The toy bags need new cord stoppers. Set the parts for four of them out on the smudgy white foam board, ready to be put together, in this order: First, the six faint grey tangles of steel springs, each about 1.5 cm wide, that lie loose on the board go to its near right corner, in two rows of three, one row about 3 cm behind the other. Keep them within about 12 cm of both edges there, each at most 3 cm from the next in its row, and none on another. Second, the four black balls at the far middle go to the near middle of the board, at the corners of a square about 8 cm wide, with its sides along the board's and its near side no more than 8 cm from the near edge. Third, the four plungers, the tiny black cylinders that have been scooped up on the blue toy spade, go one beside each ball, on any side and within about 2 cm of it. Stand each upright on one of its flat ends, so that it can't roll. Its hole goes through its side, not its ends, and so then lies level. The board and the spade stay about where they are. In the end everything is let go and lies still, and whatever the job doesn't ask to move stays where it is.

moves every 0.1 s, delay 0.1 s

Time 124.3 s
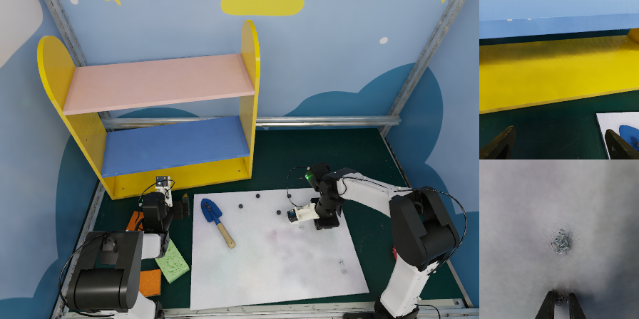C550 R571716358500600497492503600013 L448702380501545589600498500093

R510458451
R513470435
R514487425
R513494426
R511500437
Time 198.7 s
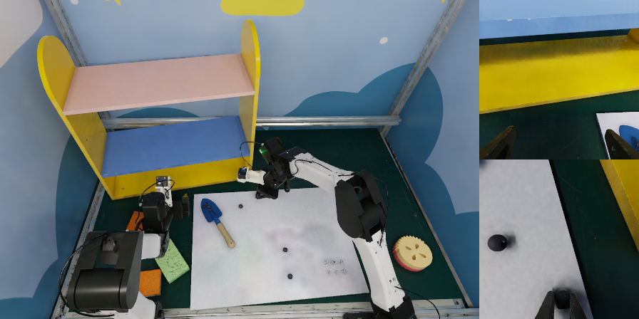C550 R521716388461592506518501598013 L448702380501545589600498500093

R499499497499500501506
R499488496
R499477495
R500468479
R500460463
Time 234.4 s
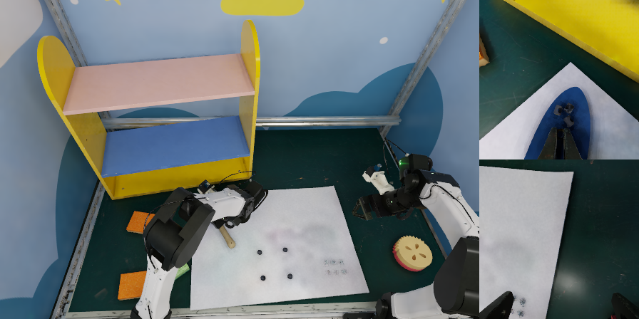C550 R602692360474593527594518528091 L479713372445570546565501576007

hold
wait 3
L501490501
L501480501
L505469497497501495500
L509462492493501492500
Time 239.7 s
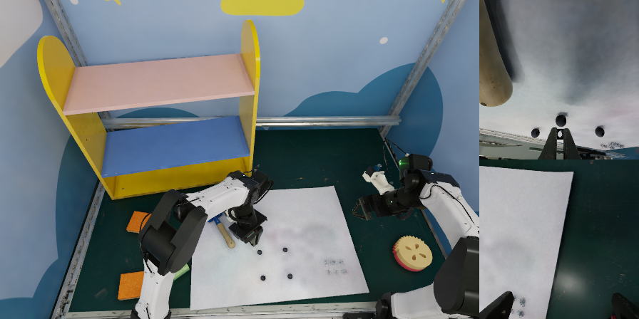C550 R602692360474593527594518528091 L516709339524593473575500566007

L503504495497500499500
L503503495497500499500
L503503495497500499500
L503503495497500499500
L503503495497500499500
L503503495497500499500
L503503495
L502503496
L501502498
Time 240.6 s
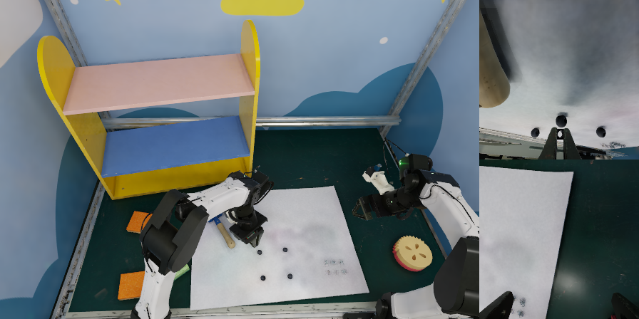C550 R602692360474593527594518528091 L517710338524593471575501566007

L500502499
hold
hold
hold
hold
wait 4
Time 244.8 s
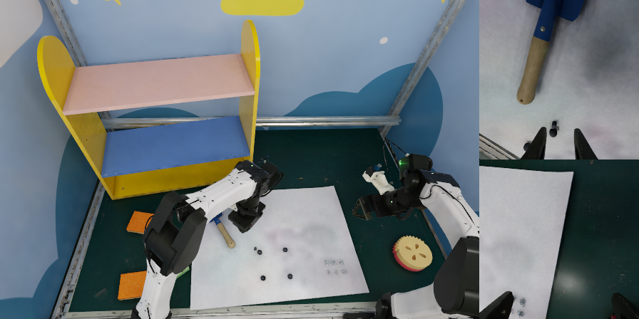C550 R602692360474593527594518528091 L508701350492600497561507579029

L448483534524485538500
L447484534524486538500
L448481534524486538500
L448479536523488535505
L447479538522489533505
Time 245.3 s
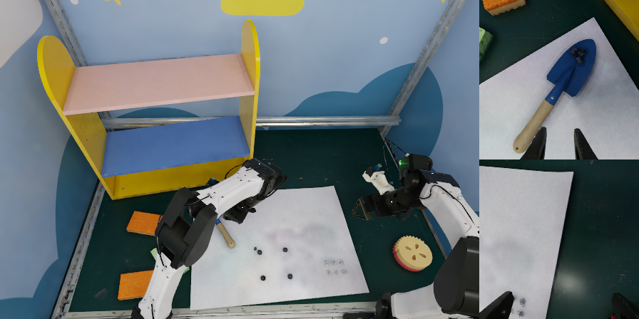C550 R602692360474593527594518528091 L494700361454587516542506591030

L452485534516494525500
L456491533511496518500
L468497525507499512500
L479504518505501509500
L486507511502503509500
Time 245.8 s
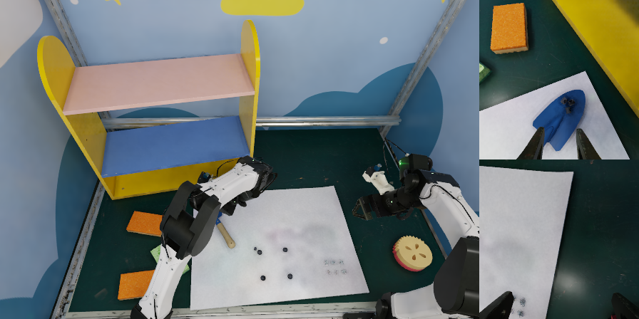C550 R602692360474593527594518528091 L482701371437575521531500595033

L489507509501503508500
L490500508501503508500
L489495507501503507500
L489492506501503508500
L488491505501503508500
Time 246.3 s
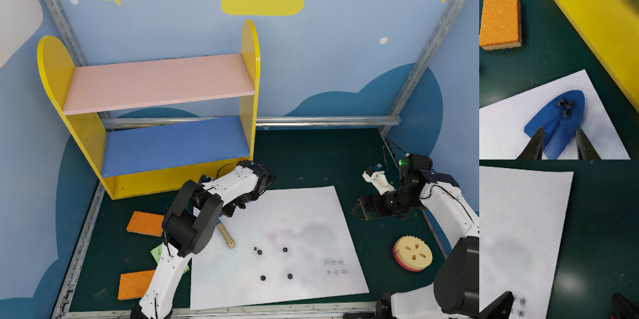C550 R602692360474593527594518528091 L482706372437574522532499595033

L488490505501503508500
L488491505501502508500
L488490505501502508500
L488490504501502508500
L488490504501502508500
L488490504501502508500
L488490504500502508500
L488490504501502508500
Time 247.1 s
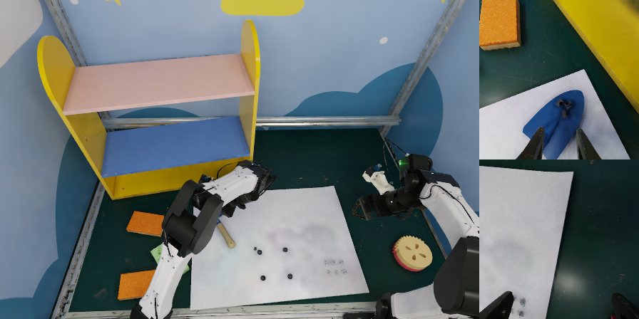C550 R602692360474593527594518528091 L482706373436574523532499595033

L489491504500502507500
L489491503500502507500
L489492503499502506500
L490492503500502506500
L490492503500502506500
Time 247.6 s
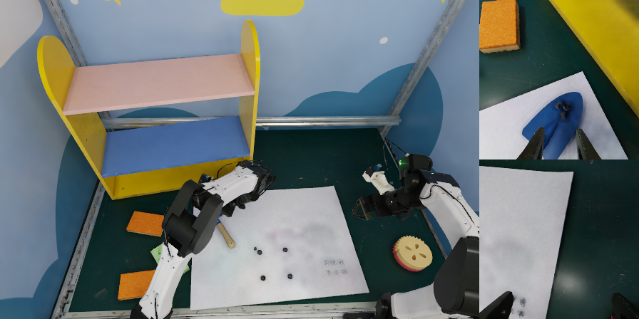C550 R602692360474593527594518528091 L481705373436573523533499594033

L490492502500501506500
L490492502500501506500
L490492502500501506500
L490492502500501506500
L490492502500501506500
L491493502499501505500
L493494501499501504500
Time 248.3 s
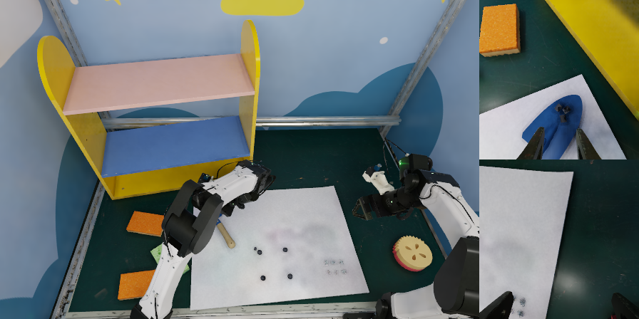C550 R602692360474593527594518528091 L480705373434571524533499594033

L496496501
L498497501
L499498501
L500498500
hold
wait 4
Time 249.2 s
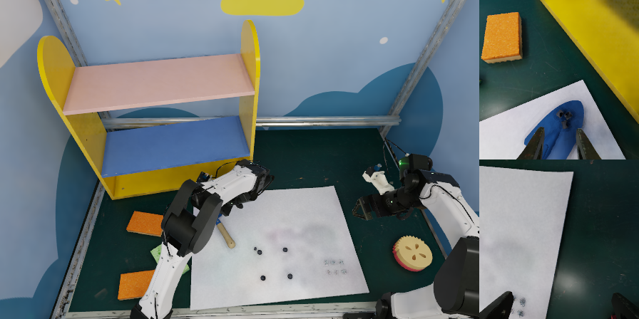C550 R602692360474593527594518528091 L479704373432570524534501594033

hold
hold
hold
L500503502500500500495
L500508503501500500495
L500511503500500500495
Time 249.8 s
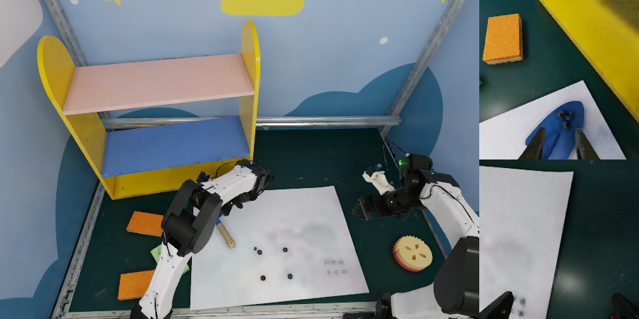C550 R602692360474593527594518528091 L479704373432569524534501594030

L500514504501500499495
L500515504501500499495
L499515504501500499495
L498515503501499499495
L498515503
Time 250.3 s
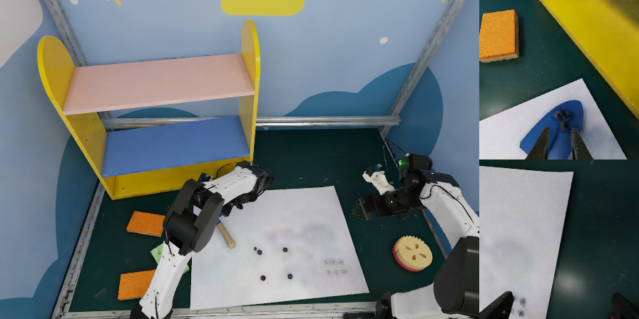C550 R602692360474593527594518528091 L479706374432569524535502594021

L498514502
L499514502
L499513501
L499513502
L498513501
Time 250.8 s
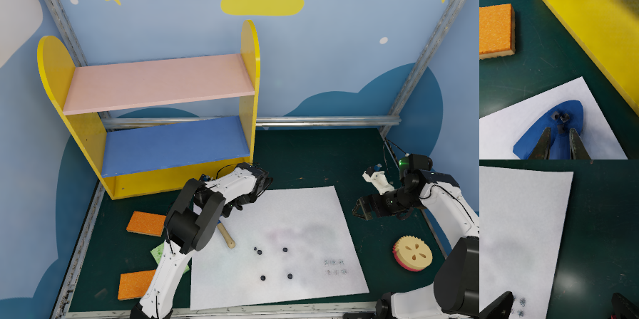C550 R602692360474593527594518528091 L479709375432569524534501594019

L498512501
L498512501
L498511501
L498510501
L498508500
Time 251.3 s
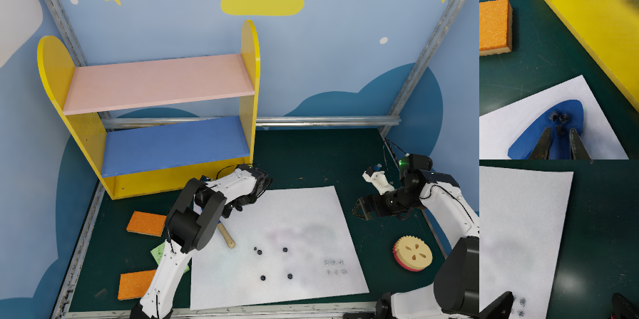C550 R602692360474593527594518528091 L479711375432570524534501594019

L498507500
L498507500
L498507500
L498507500
L499506500
L500504500
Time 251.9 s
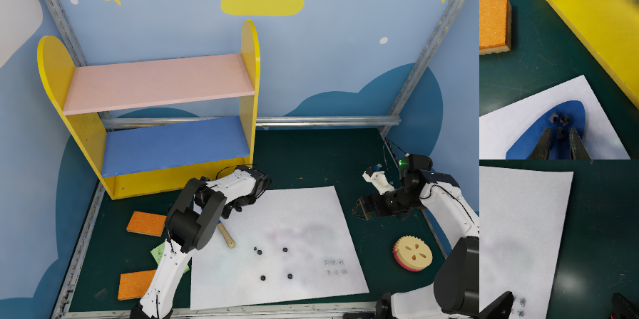C550 R602692360474593527594518528091 L478712375432570524534501594019

hold
hold
hold
hold
hold
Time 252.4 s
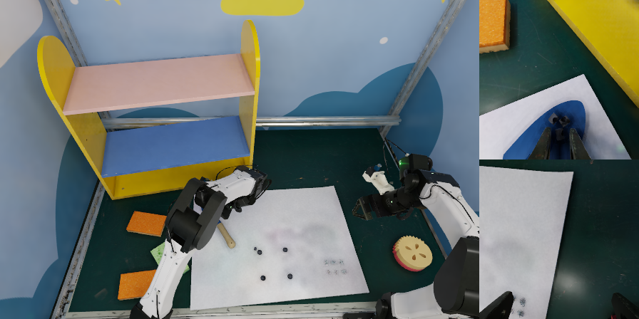C550 R602692360474593527594518528091 L478713375432570524534501594019

hold
L500500500500500500495
L500500500500500500495
L500500500500500500495
L500500500500500500495
L500500500500500500495
L500500500500500500495
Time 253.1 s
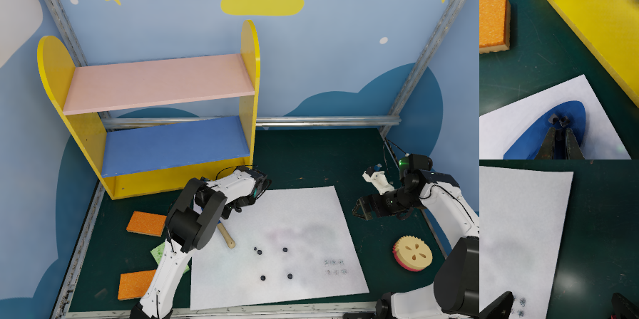C550 R602692360474593527594518528091 L478713375432569524534501594010

L500500500500500500495
L500500499500500500495
L500500499500500500495
L500500499500500500508
hold
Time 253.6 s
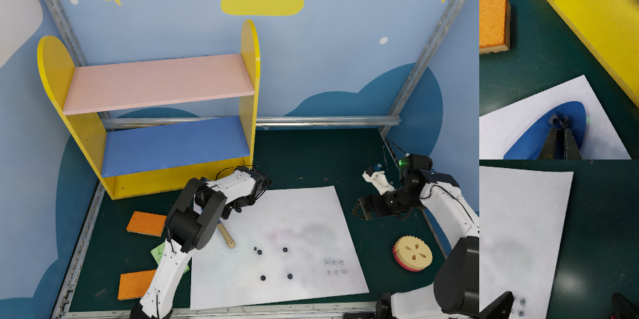C550 R602692360474593527594518528091 L478713375432569524534501594008

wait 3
L501490500
L501480500
L509467495497501495500
L517454491494503490500
L532456480489505480500
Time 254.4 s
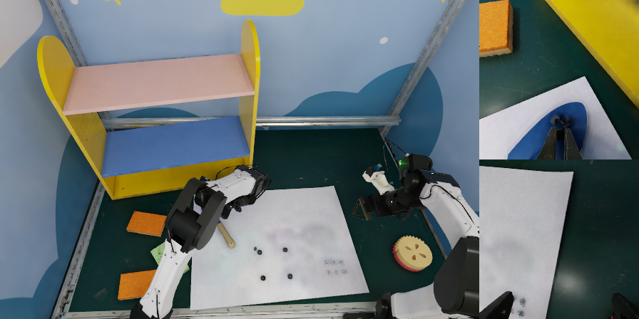C550 R602692360474593527594518528091 L478711375432570523534503594008

L543462470485507472500
L553474462481509467500
L559485459479510464500
L562491458478510463500
L563491458478510462500
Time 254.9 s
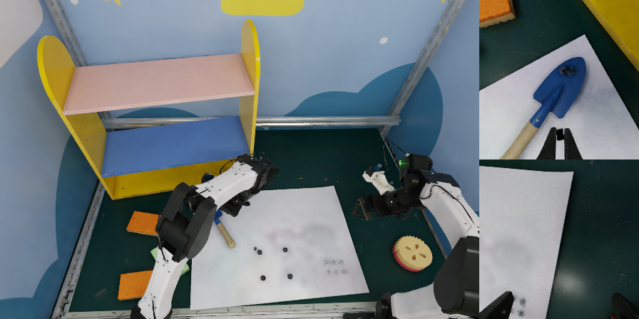C550 R602692360474593527594518528091 L492703366458590513542506590008

L566489458479510460500
L567488459479510459500
L568487458480511459500
L569486458480511458500
L570488459483509462500
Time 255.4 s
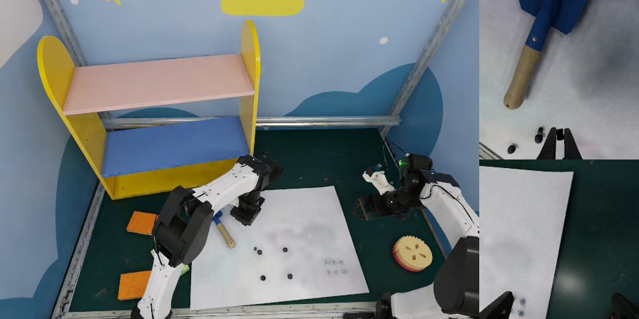C550 R602692360474593527594518528091 L511704353498599490554510584008

L571487460486508466500
L563493468492505474500
L554500475495503481500
L538506486497500487500
L528509495498499490500
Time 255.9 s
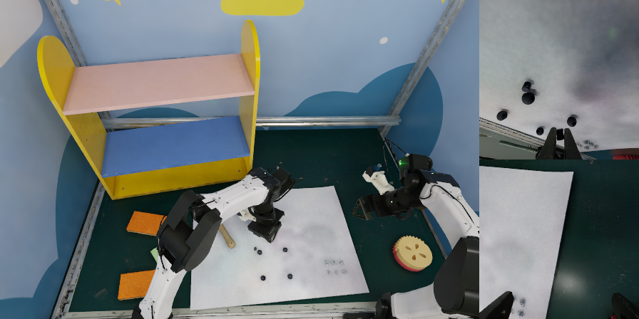C550 R602692360474593527594518528091 L530707341522595477563504577008

L520512499497498493500
L517511498497498494500
L516505497497499494500
L514499496498499494500
L514496496498500494500
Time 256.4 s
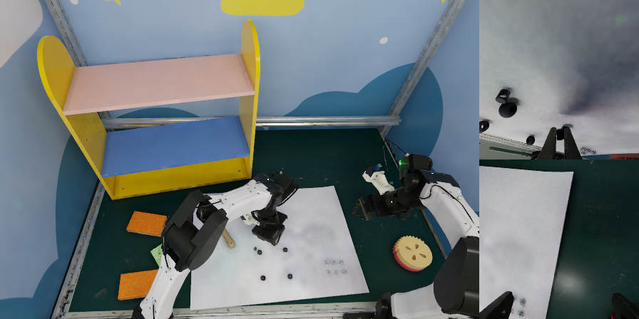C550 R602692360474593527594518528091 L533712341524594477563503578008

L513495495497500494500
L512495495497500495500
L512495494497500495500
L512495494497500495500
L512495494497500495500
L512495494497500495500
L512495495497500495500
L511495496497500495500
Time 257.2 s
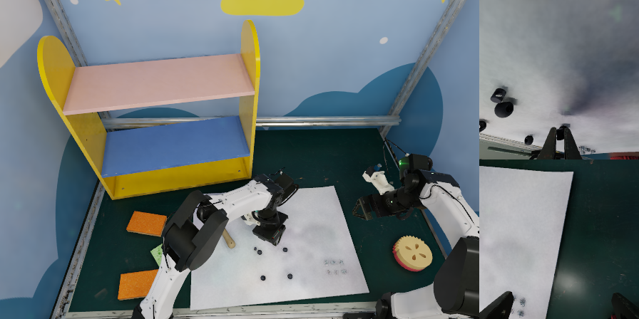C550 R602692360474593527594518528091 L534712341526594477563502578008

L508496498498500496500
L507497500499500497500
L506497501
L505497501
L506496501
L506496501
L506496501
L506496501
L506496501
L505496501
